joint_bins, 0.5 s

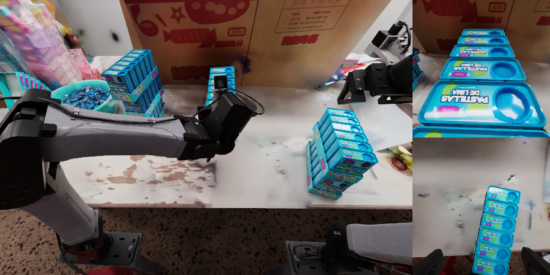R joints -12 76 100 -84 -5 -11, 277 -350 315, 49 0 -87, 0 -100 0, 92. L joints -62 99 70 2 -58 -28, 342 -20 237, 97 -2 -23, 0 -100 7, 81. Camera -81 -3 564, 67 5 -74, 5 -100 -3

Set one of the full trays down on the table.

128 128 128 128 128 128 255 111 158 132 132 115 106 173
